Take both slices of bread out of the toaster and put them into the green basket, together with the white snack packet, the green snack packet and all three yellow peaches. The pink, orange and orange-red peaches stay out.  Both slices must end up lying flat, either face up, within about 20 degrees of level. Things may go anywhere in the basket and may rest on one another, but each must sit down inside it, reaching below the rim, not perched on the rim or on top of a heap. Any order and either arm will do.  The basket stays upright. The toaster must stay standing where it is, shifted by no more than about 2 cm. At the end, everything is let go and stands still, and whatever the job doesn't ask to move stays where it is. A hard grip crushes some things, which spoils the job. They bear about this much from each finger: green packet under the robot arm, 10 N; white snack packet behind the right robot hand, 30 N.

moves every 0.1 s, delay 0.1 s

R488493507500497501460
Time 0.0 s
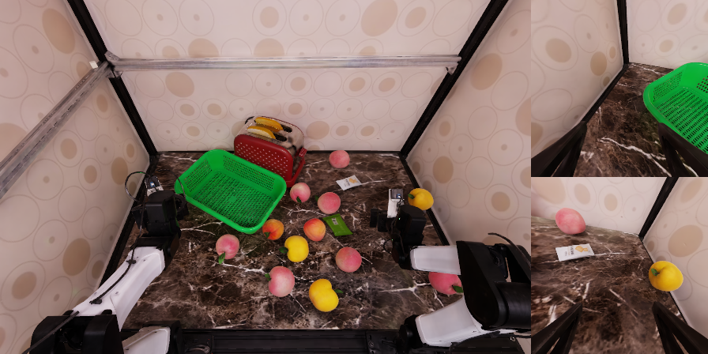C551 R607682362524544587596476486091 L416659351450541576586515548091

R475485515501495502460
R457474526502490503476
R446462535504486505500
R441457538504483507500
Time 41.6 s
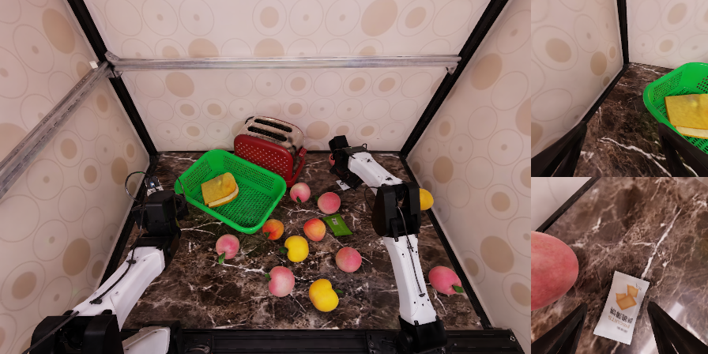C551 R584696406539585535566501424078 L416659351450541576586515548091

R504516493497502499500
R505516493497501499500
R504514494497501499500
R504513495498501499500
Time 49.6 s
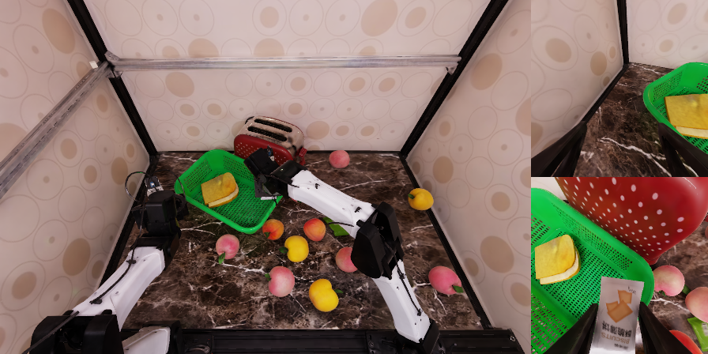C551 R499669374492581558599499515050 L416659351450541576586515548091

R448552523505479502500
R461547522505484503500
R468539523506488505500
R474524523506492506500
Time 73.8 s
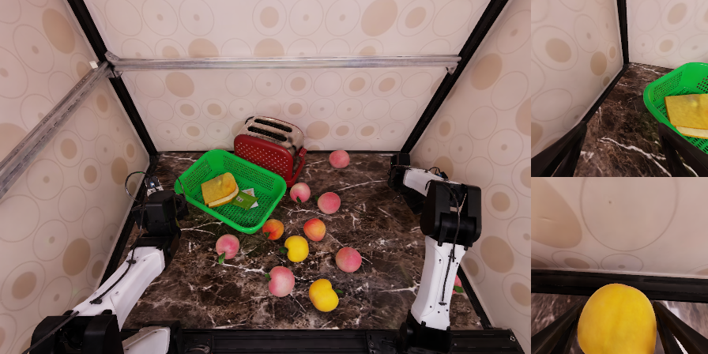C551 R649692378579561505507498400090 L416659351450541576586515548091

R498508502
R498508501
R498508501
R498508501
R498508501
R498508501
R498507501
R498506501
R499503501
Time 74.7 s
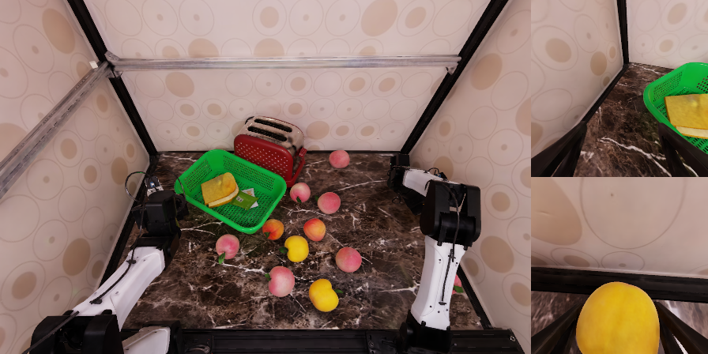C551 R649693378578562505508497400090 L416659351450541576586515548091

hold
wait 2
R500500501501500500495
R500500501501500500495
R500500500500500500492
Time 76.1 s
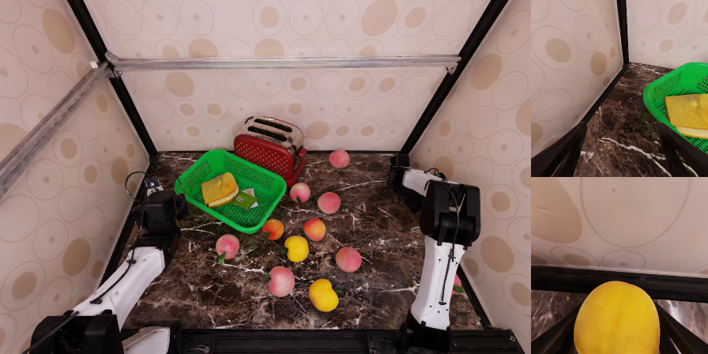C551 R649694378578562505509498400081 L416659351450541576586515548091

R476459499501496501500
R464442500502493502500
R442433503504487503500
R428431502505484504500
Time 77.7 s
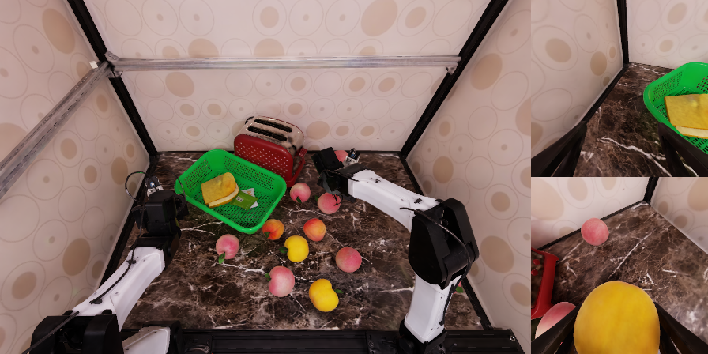C551 R562668378536572559586500448081 L416659351450541576586515548091

R410465504510461505500
R408463504510461505500
R407461505512461505500
R403460506513461505500
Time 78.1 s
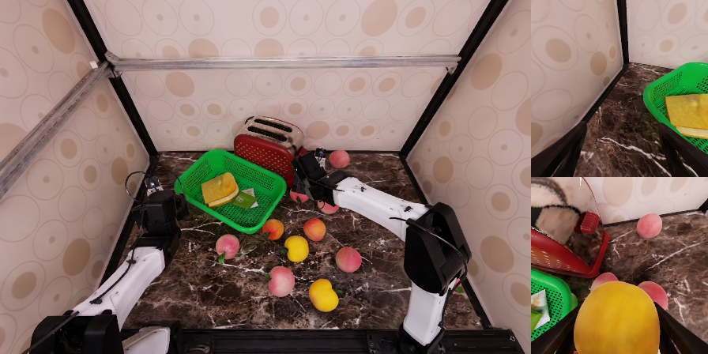C551 R536665377509571570599503484081 L416659351450541576586515548091

R402465507513462505500
R401471505512463504500
R402478507513465504500
R402482507513466505500
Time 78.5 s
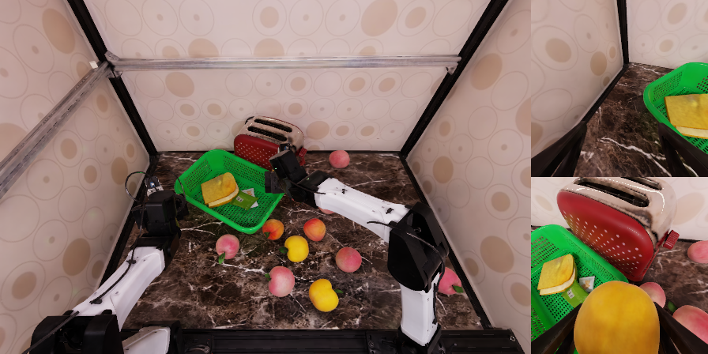C551 R508661378481566573598504521081 L416659351450541576586515548091

R406495512513468505500
R410505516513470506500
R423517520513473506500
R433524521512476506500
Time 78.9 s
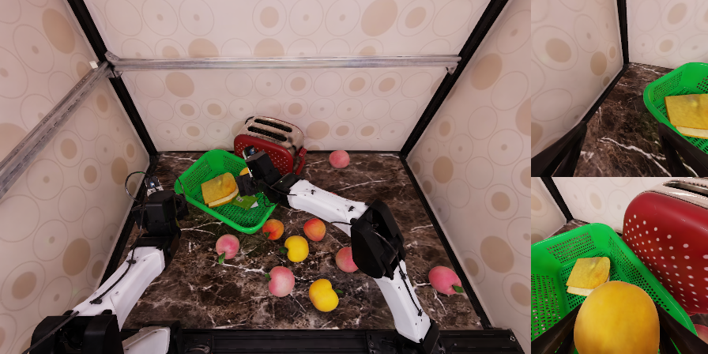C551 R482668383460560569587502549081 L416659351450541576586515548091

R447522520511482507500
R456515520510486508500
R467503519509491508500
R473495518508494508500
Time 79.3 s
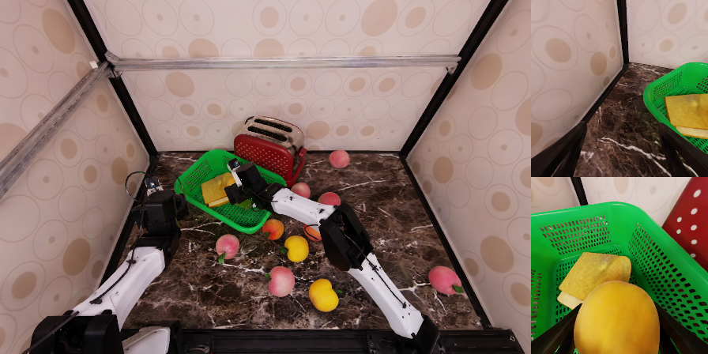C551 R469685389449558564578499563081 L416659351450541576586515548091

R482493510505496506500
R488495504503497505500
R493495501501498503500
R494495500501498503500
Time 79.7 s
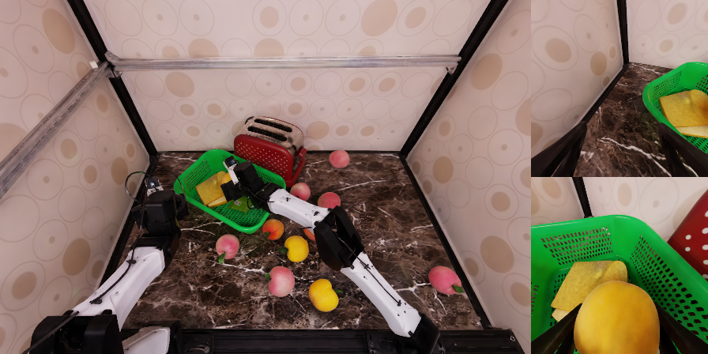C551 R465685393446553566577499564081 L416659351450541576586515548091

R494495501501498503500
R494495500501498503500
R494495500501498503500
R494495500501498503500
R494495501501498503500
R494495501501498503500
R495495501501498503500
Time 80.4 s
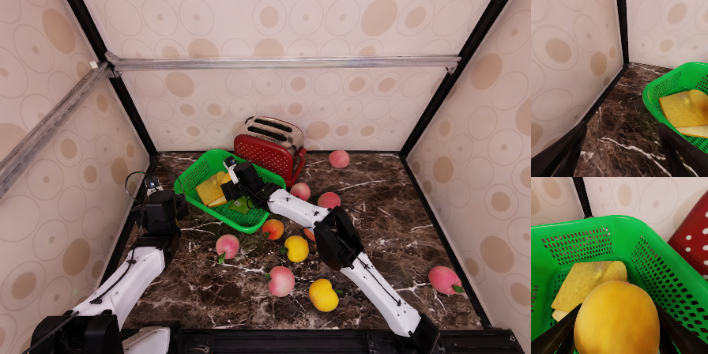C551 R465685393446552565577499564081 L416659351450541576586515548091

R495495500501498503500
R495495500501498503500
R495495500
R496495500
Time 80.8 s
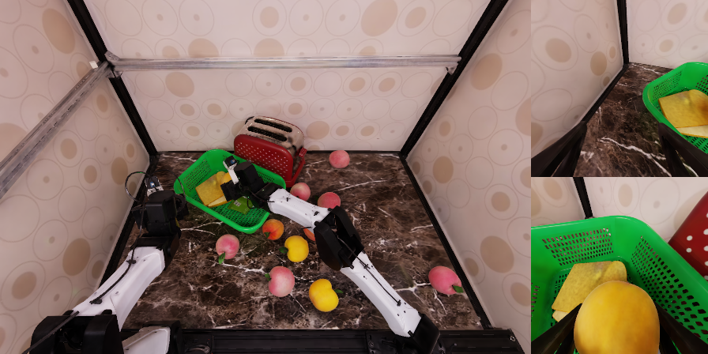C551 R465685393445552565576499565081 L416659351450541576586515548091

R496495500
R496496500
R496496500
R496496500
R496496500
R496496500
R496496501
R496496500
R497497501
R498496501
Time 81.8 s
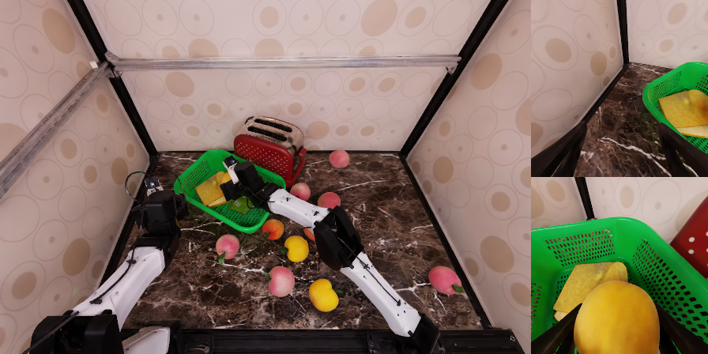C551 R464684393444552565576500566081 L416659351450541576586515548091

R498496501
R498496501
R498496501
R498496501501500501514
R498496501501500501510
R498496501501500501507
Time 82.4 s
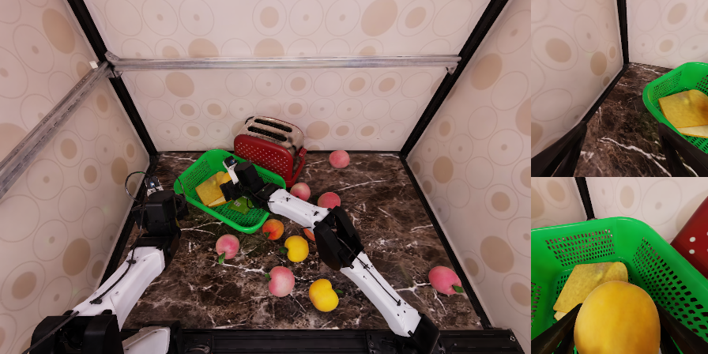C551 R464685393444552565575500566087 L416659351450541576586515548091

R498494501
R498493501
R498493501
R506482493 L514502494498503500500
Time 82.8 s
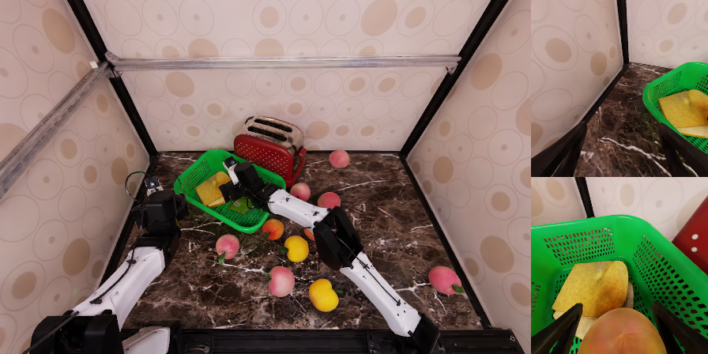C551 R464685393444552564575500566090 L416659351450541576586515548091

R513471486 L527504488496507500500
R529456477501502501500 L546507477493513499500
R537425475504504504500 L556511469490517499500
R547406477507507507500 L563517463485521499500
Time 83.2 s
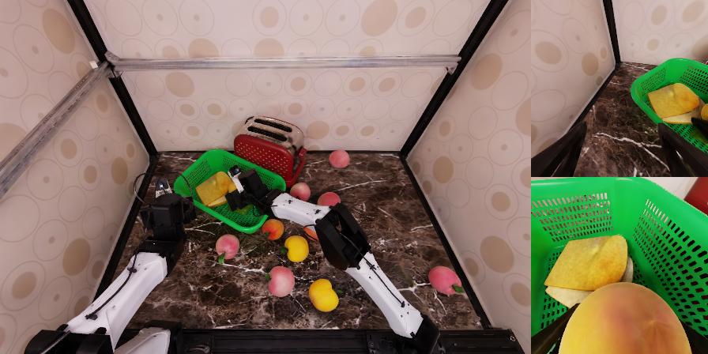C551 R472692385448561560576500566090 L426657349459542581591515538091

R555403481508510508500 L565522460481524500500
R565422483506514505500 L566527457477528502500
R573444484503516503500 L567527455475531503500
R580461485500518501500 L568523456475534504500
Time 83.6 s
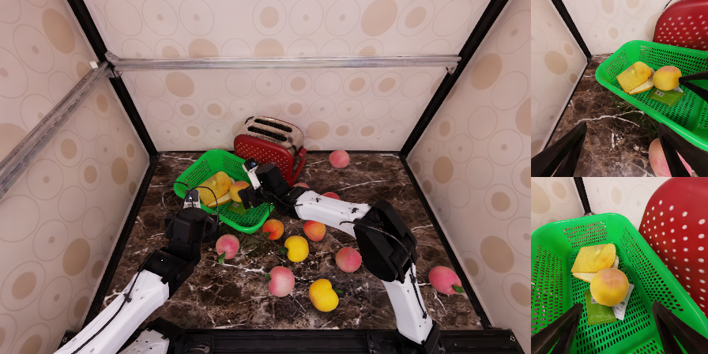C551 R488671376450557565579499561090 L449661338483554583598519507091

R583469484498519500500 L570517458476536504500
R583468483498520500500 L570515458476537505500
R583468481498521500500 L570517458475538507500
R584470479497521499500 L570517457475539509500
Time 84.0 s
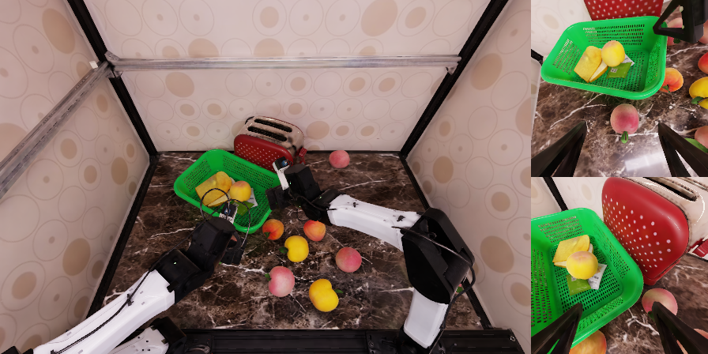C551 R513665370463560571588499547090 L473665326511570570592520465091

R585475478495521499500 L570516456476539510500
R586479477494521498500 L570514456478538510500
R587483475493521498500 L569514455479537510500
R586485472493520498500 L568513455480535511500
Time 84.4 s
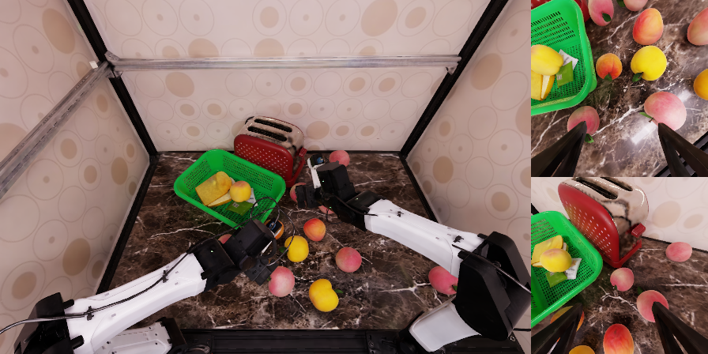C551 R538657365478563574596499529090 L497669314527585544568516428091

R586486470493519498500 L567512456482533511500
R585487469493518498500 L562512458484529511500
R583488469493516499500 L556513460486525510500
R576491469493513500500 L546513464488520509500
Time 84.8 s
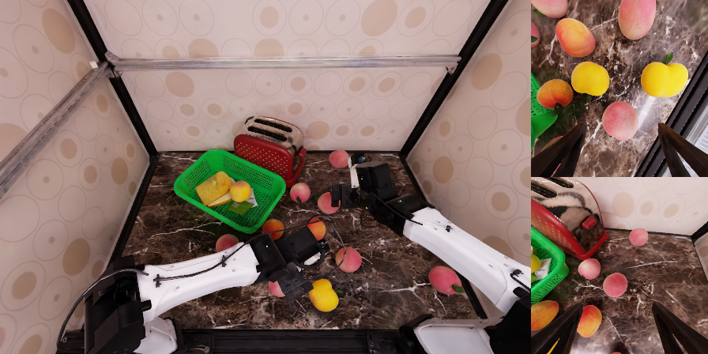C551 R565652359494567574600499508090 L521673303530593521539508408091

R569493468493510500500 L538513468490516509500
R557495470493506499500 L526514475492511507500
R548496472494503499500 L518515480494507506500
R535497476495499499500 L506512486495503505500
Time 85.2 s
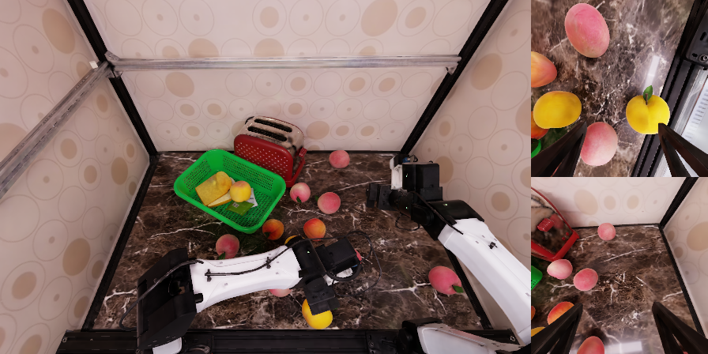C551 R590648353506570572600500492090 L536676295527596510523503403091

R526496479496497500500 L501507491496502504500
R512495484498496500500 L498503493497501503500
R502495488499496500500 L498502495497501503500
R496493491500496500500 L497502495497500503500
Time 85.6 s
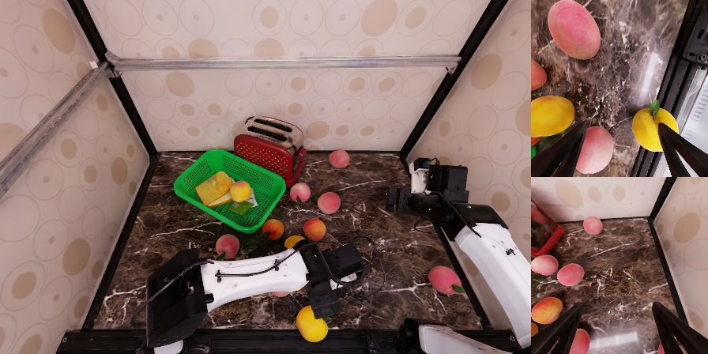C551 R600649349507573568599499490090 L538678293526596508522502402091

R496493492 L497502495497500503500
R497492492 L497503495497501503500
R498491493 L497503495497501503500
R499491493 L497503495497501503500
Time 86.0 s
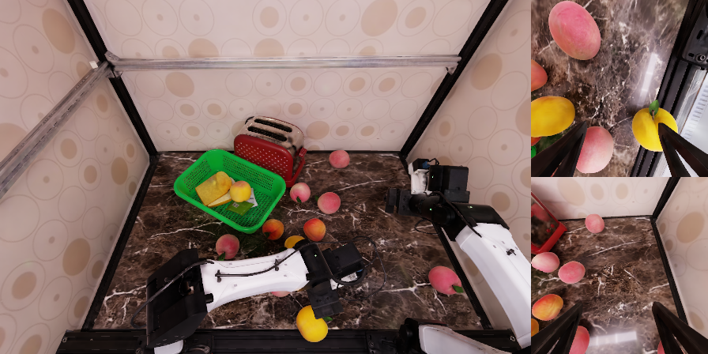C551 R599649349506573568600500492090 L538678293526596508521502402091

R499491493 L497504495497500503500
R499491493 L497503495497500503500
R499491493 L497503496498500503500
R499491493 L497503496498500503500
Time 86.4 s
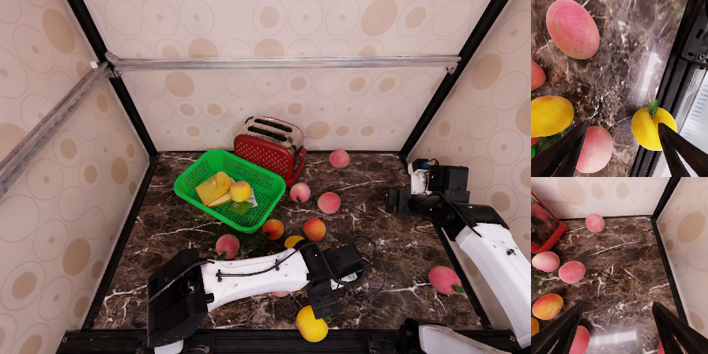C551 R599649349506573568600500492090 L538678293526596507521502402091

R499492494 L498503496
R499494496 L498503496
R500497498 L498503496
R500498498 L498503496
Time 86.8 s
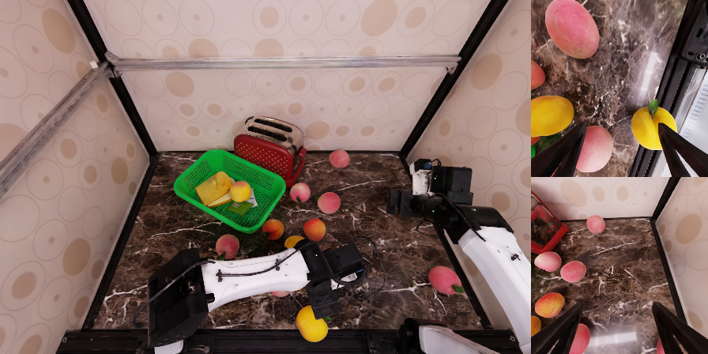C551 R599648348505573568600499493090 L537678293525596507521502402091

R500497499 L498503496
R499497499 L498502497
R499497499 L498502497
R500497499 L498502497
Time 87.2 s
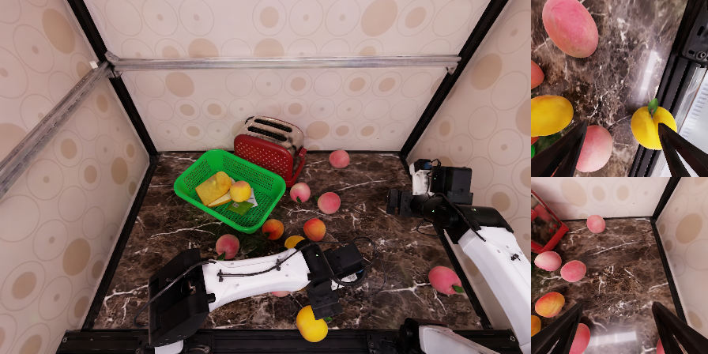C551 R599648347505573568600499493090 L537678293525597507521502402091

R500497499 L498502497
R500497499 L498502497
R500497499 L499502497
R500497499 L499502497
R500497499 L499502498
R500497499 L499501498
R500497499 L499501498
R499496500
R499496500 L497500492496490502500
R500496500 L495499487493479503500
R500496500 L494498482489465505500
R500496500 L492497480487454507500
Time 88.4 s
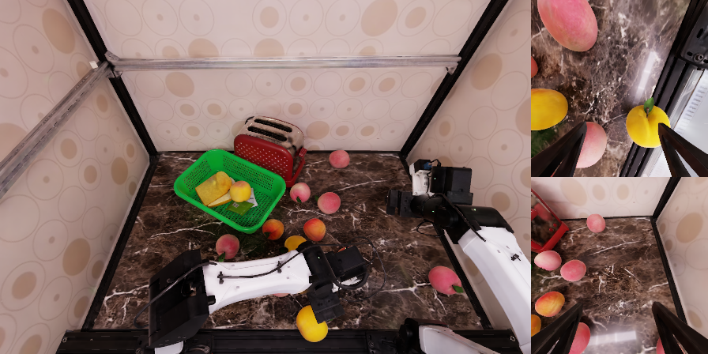C551 R599648347505573568600499493090 L537678290522597505531498405091

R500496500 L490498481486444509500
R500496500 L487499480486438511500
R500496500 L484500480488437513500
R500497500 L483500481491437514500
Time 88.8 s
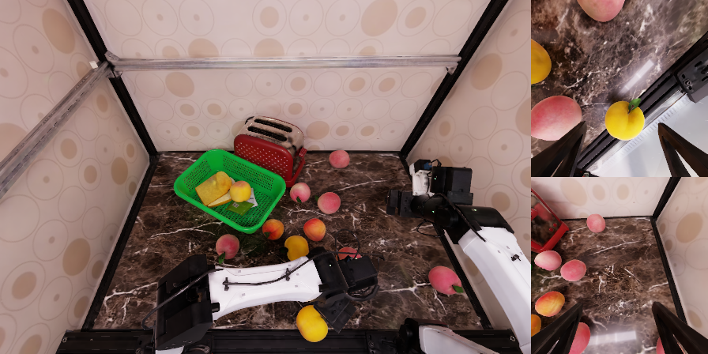C551 R599648347505573568600499493090 L537676284515599503572491432091

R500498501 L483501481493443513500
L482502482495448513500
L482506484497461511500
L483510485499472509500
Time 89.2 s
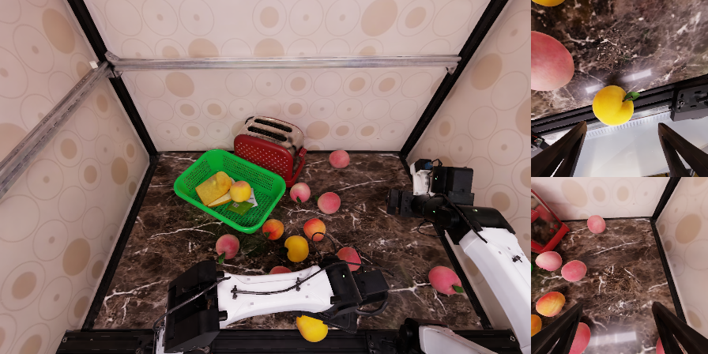C551 R599647347505573568600499493090 L535676277505600500597495477091

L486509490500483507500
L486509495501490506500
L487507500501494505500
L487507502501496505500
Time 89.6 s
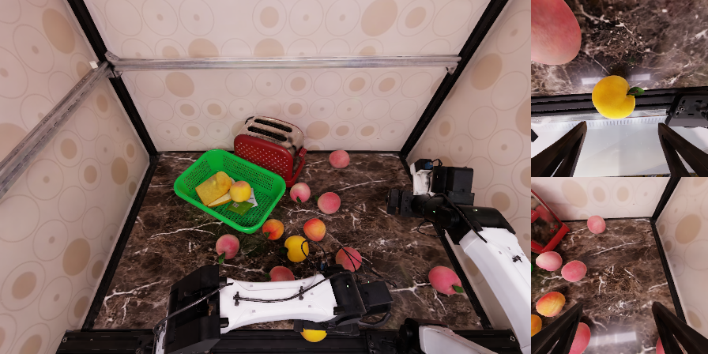C551 R599647347505573569600499493090 L534677273502600499600498494091

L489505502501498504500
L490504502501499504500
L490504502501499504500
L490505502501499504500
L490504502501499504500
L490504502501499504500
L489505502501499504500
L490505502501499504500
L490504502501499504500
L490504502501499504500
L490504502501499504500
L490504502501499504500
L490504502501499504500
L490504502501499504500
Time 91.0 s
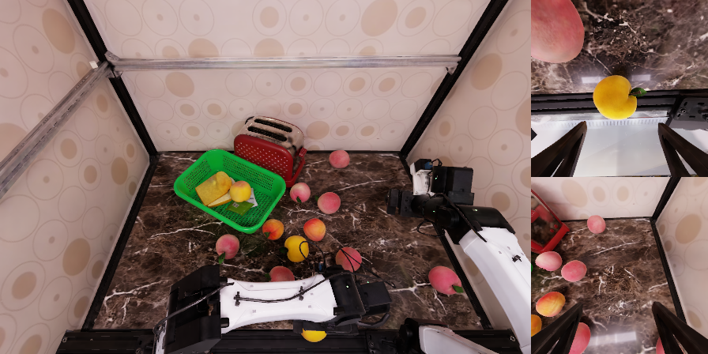C551 R599647347505573568600499493090 L534677273502600499600498496091

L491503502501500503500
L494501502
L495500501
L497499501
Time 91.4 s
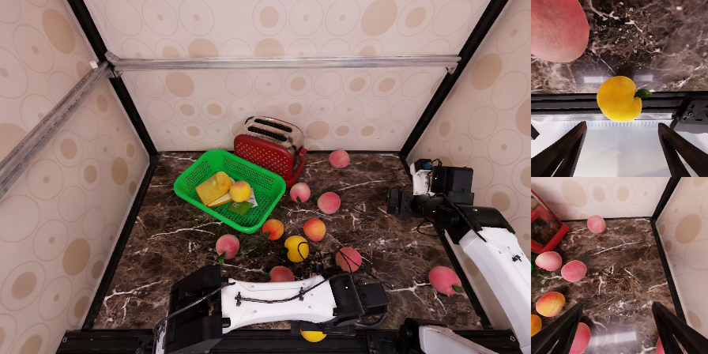C551 R599647347505573568600499493090 L532678273499600499600501496091

L497499501
L497499502
L497499502
L497502503501507501500
L497506504501514501500
L497509504501524501500
L499512504501531500500
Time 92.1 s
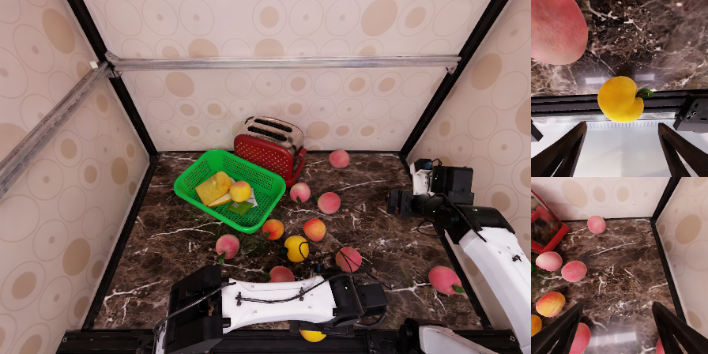C551 R599647347505573569600499493090 L531679273498600499599502490091

L501513505501537499500
L502514506501541499500
L503514506501543499500
L503515506501543499500
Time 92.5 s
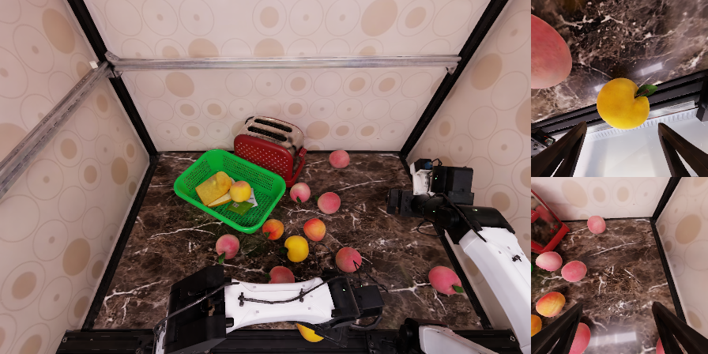C551 R599647347505573569600499493090 L530682273498600499591502458091

L503518505501541499500
L502520505501538499500
L503524505501527499500
L504527505501517499500
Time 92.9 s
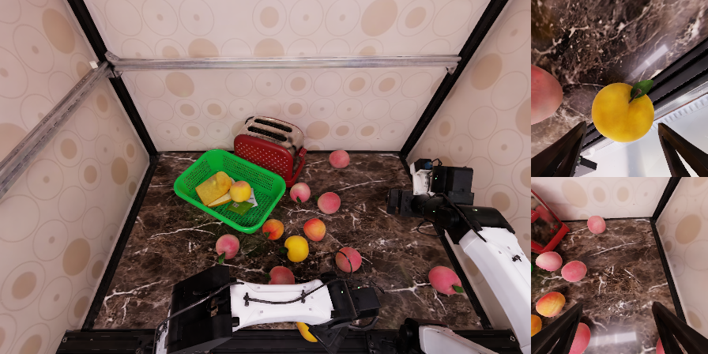C551 R599647347505573569600499493090 L530687274498600499570501429091

L505525505501510498500
L506521505501506498500
L507512505501503497500
L507506505501502497500
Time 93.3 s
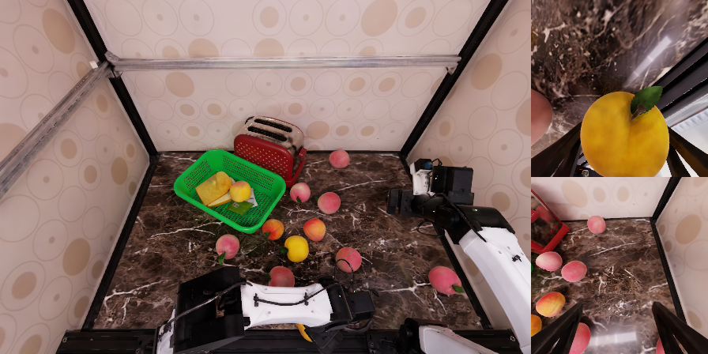C551 R599647347505573569600499493090 L529694274497600499563502422091

L505504505
L503504504
L502503504
L501503504
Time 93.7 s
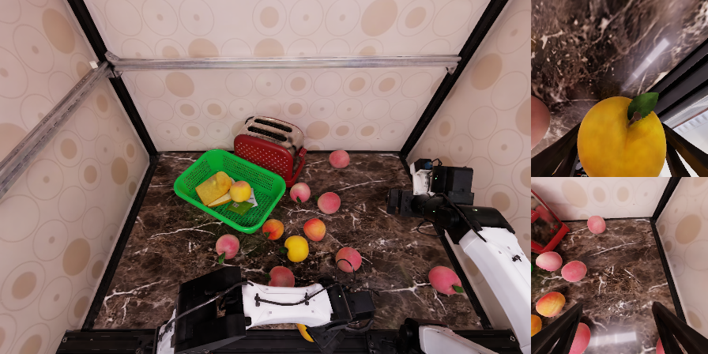C551 R599647347505573569600499493090 L531694274499600500562501422091

L501503504
L501503504
L501503503
L501503503
L501503503
L501502503
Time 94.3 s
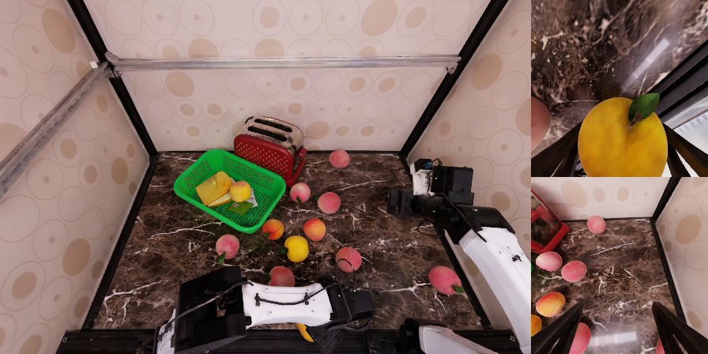C551 R599647347505573569600499493090 L531694274499600500562501422091

L501502503
L501502502
L501502501
L501502501
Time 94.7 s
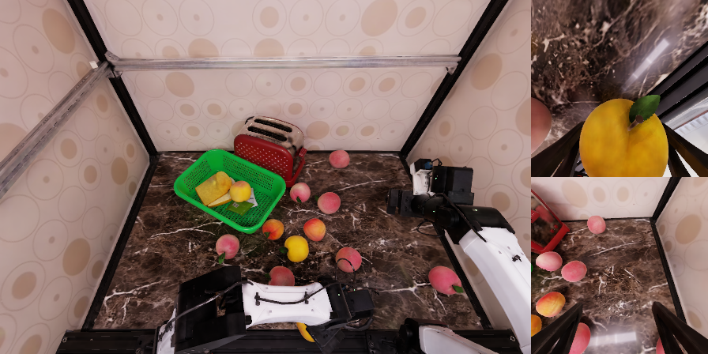C551 R599647347505573569600499493090 L531695275499600500562501421091

L500502501
L501502501
L500502501
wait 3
L500501501500500500495
L500501500500500500495
L500501500500500500492
L500501500500500501492
L500501500500500501492
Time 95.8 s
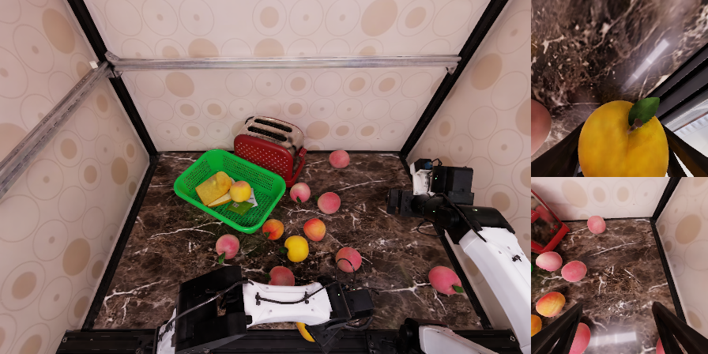C551 R599647347505573569600499493090 L531695275499600500562500421084

L500500500500500501492
L500500500500500500492
L500499500500500500495
L500500500500500500506
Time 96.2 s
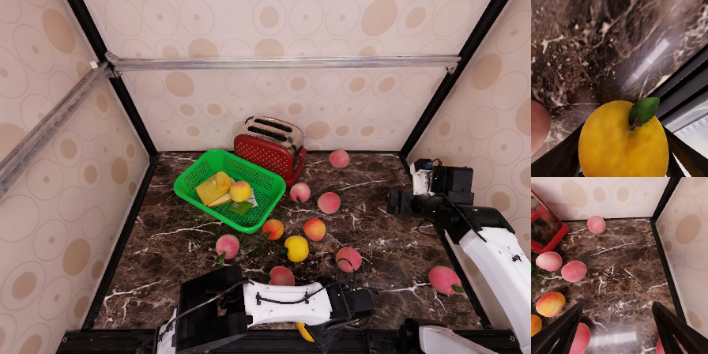C551 R599647347505573569600499493090 L531695275499600500562501421082

L500486500
L500472500
L496450505
L495430510500498499500
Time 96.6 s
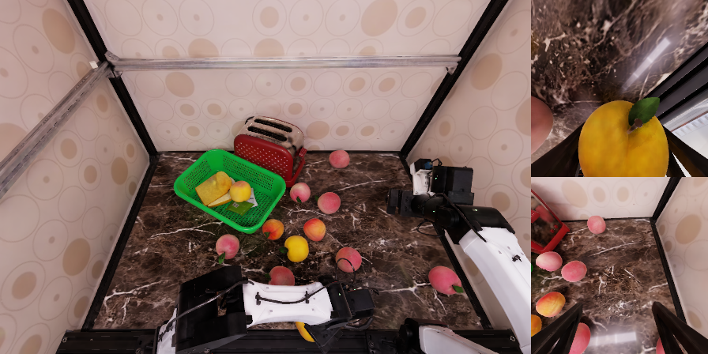C551 R599647347505573569600499493090 L531693275498600500561501421082

L483419526501496498500
L471415537501494498500
L455428550500494499500
L447442557500494501500
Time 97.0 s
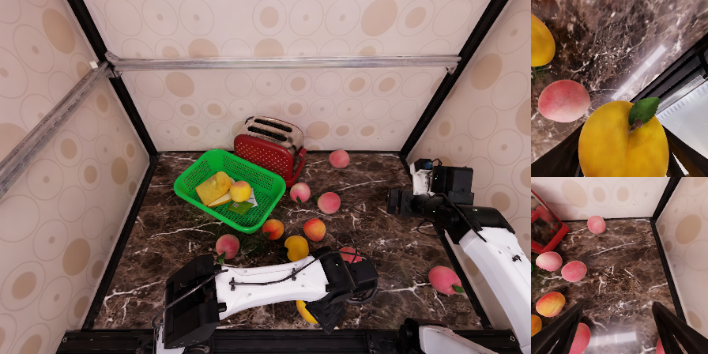C551 R599647347505573569600499493090 L528674285501600500566500425082

L444459560500495501500
L446467561500496500500
L449471561501497499500
L452470562502498497500
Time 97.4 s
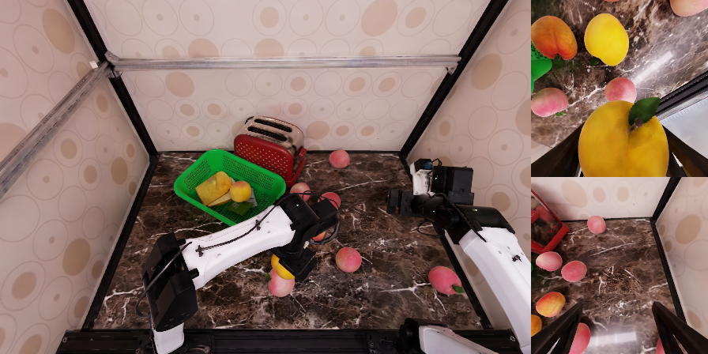C551 R599647347505573569600499493090 L511664308498600499575501434082

L454470563503498497500
L454474563502498497500
L455485563501498499500
L455494562500498500500
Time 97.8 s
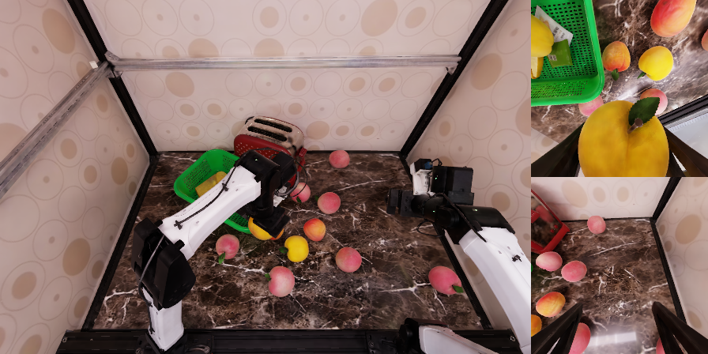C551 R599647347505573569600499493090 L496657332502600503581500442082

L458511558499499500500
L462524555500499500500
L473542542500500499500
L485554535502500498500
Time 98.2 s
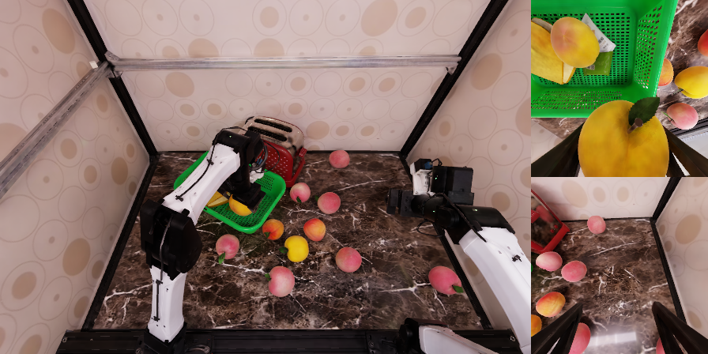C551 R599647347505573569600499493090 L480663352500600501585500448082

L496555524504501497500
L504554518505502497500
L508542516506502497500
L510533516507501496500
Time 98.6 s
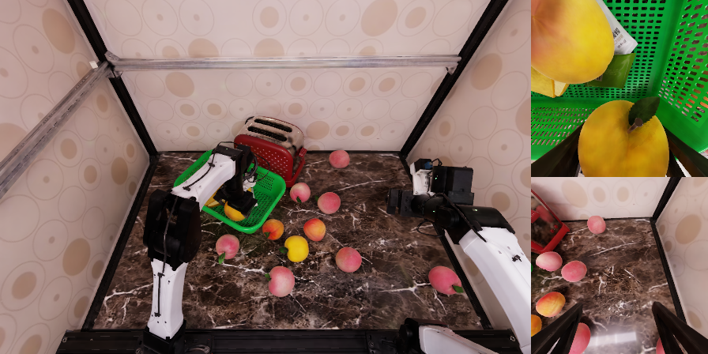C551 R599647347505573569600499493090 L474682356498600498586500449082

L509517514507501496500
L508507511505501497500
L508499509504501497500
L508498506503501498500
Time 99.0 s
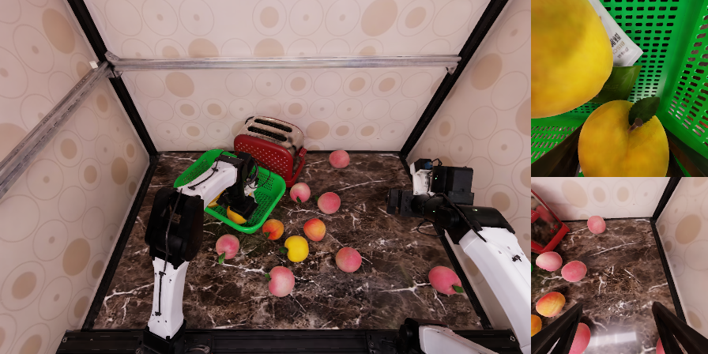C551 R599647347505573569600499493090 L475689359500600501586501448082

L507497504
L506497503
L505497503
L505497503
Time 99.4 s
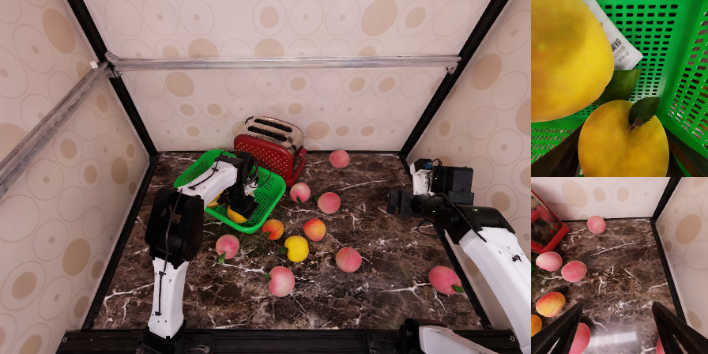C551 R599647347505573569600499493090 L475689359500600503586501448082

L505497502
L505497502
L505497502
L505497502
L506497502
L505497502
L504497502
L504497503
L504498502
L504497502
L504497502
L504497502
L504497502
L504497502
L504497502
L504497502
L504497502
L504497502501500498514
L504497502501500498509
L504497502501500499507
L504498502
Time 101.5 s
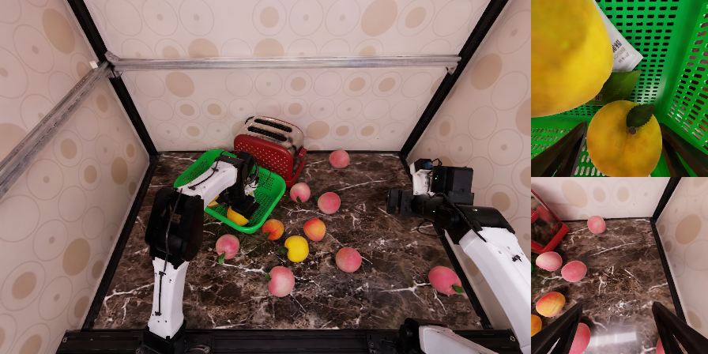C551 R599647347505573569600499493090 L476689360500600503586501448090

L503497502
L504497502
L503485501
L503473501
